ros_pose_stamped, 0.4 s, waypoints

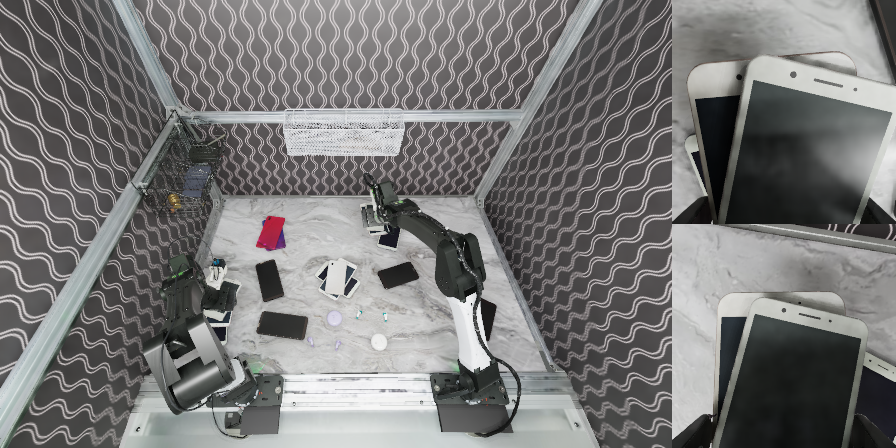R 549 -91 97, 58 12 -81, 18 -98 -1, 77. L 232 412 78, 26 -2 -97, -6 -100 1, 78. Camera -116 61 900, 62 -1 -78, -1 -100 0
right_pose: {position: {x: 0.5489, y: -0.0906, z: 0.0970}, orientation: {x: -0.946, y: -0.085, z: -0.310, w: 0.035}}
right_gripper: {position: 0.0766}
left_pose: {position: {x: 0.2319, y: 0.4118, z: 0.0780}, orientation: {x: 0.991, y: -0.032, z: 0.132, w: 0.008}}
left_gripper: {position: 0.0778}

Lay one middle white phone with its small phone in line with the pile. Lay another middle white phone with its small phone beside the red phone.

right_pose: {position: {x: 0.5376, y: -0.0201, z: 0.0472}, orientation: {x: -0.957, y: -0.010, z: -0.292, w: 0.004}}
right_gripper: {position: 0.0361}
left_pose: {position: {x: 0.3480, y: 0.3385, z: 0.0953}, orientation: {x: 0.989, y: 0.000, z: 0.147, w: 0.001}}
left_gripper: {position: 0.0374}
